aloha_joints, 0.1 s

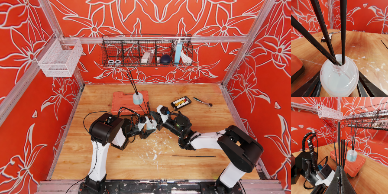R joints 42 98 39 60 -9 -3, 334 34 196, 63 78 1, 78 -63 6, 2. L joints -24 124 34 76 43 10, 344 35 40, 40 -90 -18, -91 -41 0, 68. Camera -130 69 877, 65 0 -76, 0 -100 0
[-0.412, 2.163, 0.598, 1.319, 0.749, 0.176, 0.73, 0.740, 1.714, 0.686, 1.039, -0.163, -0.053, 0.03]

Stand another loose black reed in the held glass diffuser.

[-0.411, 2.161, 0.599, 1.305, 0.744, 0.175, 0.64, 0.742, 1.777, 0.673, 1.090, -0.171, -0.048, 0.00]
